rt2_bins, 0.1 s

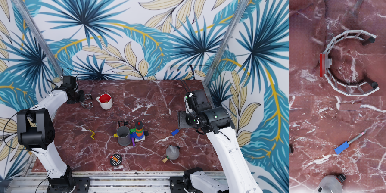R 226 -264 286, 48 2 -88, 1 -100 -2, 59. L 476 348 115, 50 12 -86, 28 -96 3, 23. Camera -109 -65 883, 62 -1 -78, 0 -100 1

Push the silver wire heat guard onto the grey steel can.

0 128 128 128 127 128 129 93 129 129 125 128 128 127 192
